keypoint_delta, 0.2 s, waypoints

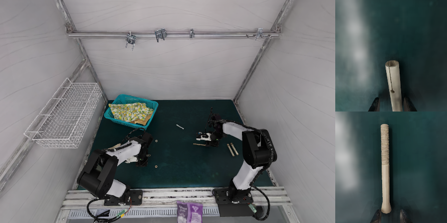R 279 863 440, -25 97 4, 15 0 99, 22. L -146 867 309, -1 100 -2, -2 2 100, 27. Camera 882, 0 76 65, 100 -1 0

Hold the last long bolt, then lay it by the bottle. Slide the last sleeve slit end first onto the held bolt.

R500505494500500494502501502 L501501503503499507503501498
